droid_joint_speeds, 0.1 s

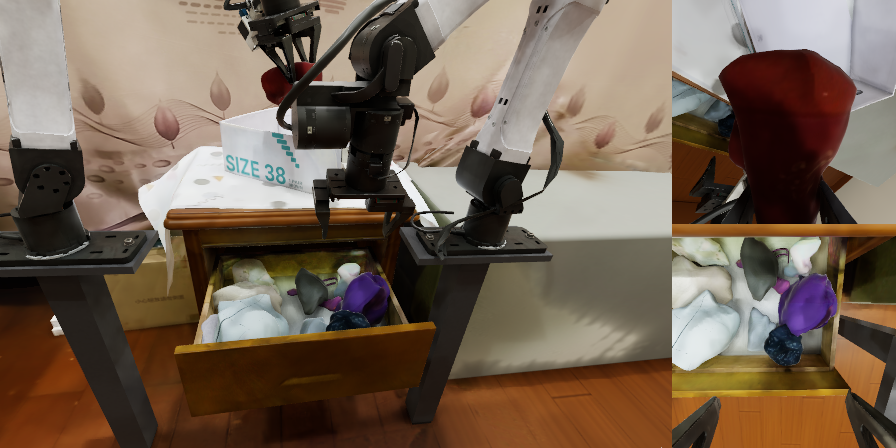R joints 97 81 42 -51 11 95, 6 -102 278, 19 1 -98, 4 -100 -1, 92. L joints -58 100 106 -77 3 -101, 196 -21 481, 14 -30 -94, 65 -69 32, 43. Camera -410 -2 523, 86 -14 -49, -13 -99 6

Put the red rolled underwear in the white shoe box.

[0.08, 0.40, -0.13, 0.51, -0.15, 0.07, 0.00, 0.11, 0.36, 0.45, -0.08, 0.08, -0.09, 0.59]
